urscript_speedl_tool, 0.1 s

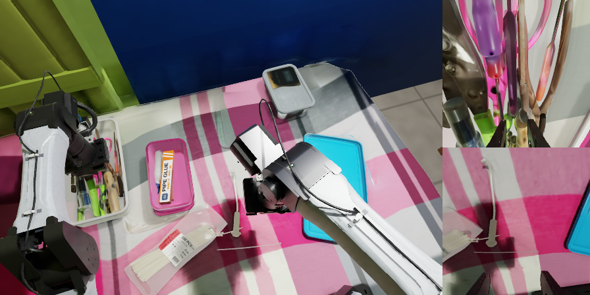R 94 605 142, -2 100 8, 100 1 7, 49. L -315 700 250, 4 100 -2, 95 -3 31, 22. Camera 757, 0 91 41, 100 0 0

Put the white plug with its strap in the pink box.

speedl(in_tool([-0.022, -0.061, 0.078, -0.05, -0.21, 0.10]), a=5) # right
rq_move(133) # right
speedl(in_tool([0.010, -0.062, -0.016, 0.05, 0.05, -0.05]), a=5) # left
rq_move(192) # left
